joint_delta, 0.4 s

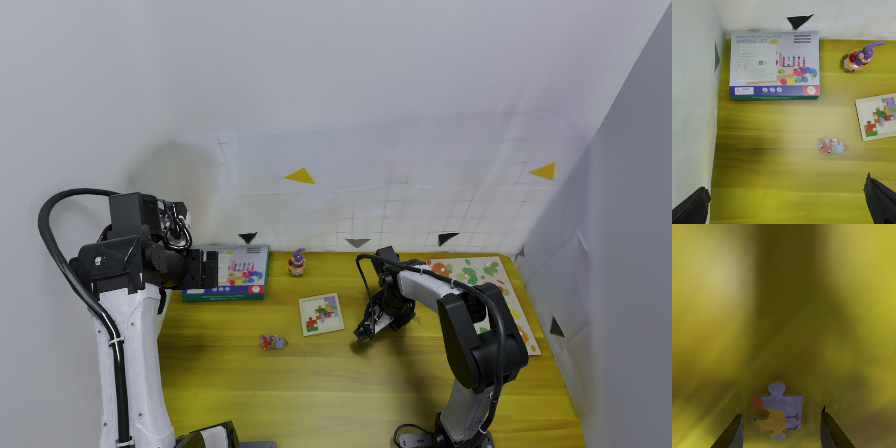R joints 16 104 59 -44 0 -111, 295 -144 18, 3 2 -100, 80 60 4, 44. L joints 13 77 99 -84 6 11, 276 273 324, 48 0 -88, 1 -100 0, 92. Camera -77 23 903, 62 -4 -78, -5 -100 2

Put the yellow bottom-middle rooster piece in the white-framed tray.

R499514501499501499501
